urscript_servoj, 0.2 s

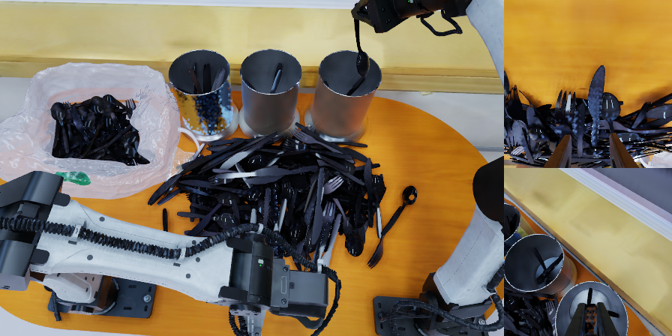R joints 12 107 119 -57 -23 -21, 462 -145 296, 55 51 -66, 68 -74 -1, 10. L joints -91 97 66 -60 -20 87, 50 17 61, 34 -1 -94, -3 100 -2, 32. Camera -97 -1 711, 48 5 -87, 7 -100 -2
servoj([0.2095, 1.8745, 2.0720, -1.0004, -0.3932, -0.3655]) # right
rq_move(227) # right
servoj([-1.5959, 1.6861, 1.1578, -1.0488, -0.3441, 1.5121]) # left
rq_move(168) # left

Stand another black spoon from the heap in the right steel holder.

servoj([0.2076, 1.8734, 2.0750, -0.9881, -0.4016, -0.3646]) # right
rq_move(255) # right
servoj([-1.5930, 1.6864, 1.1581, -1.0743, -0.3436, 1.5146]) # left
rq_move(167) # left
